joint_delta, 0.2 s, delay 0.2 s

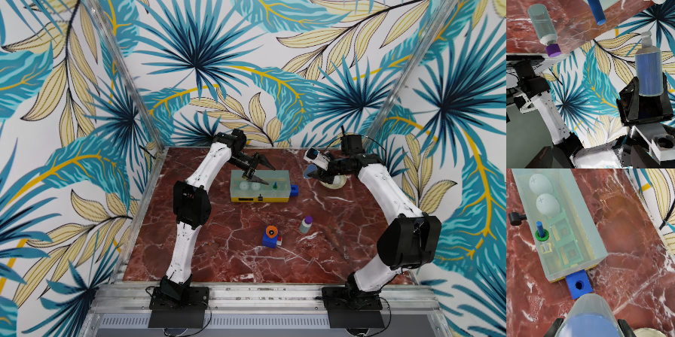R joints 4 95 86 -47 -32 -57, 413 -187 223, 42 56 -71, 89 -40 22, 40. L joints -21 133 133 -82 68 -75, 376 -13 237, -29 -88 -37, 83 -43 36, 59. Camera -106 55 889, 62 -1 -78, 0 -100 1

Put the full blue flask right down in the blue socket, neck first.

R529719735273501397490 L501490499497501501501
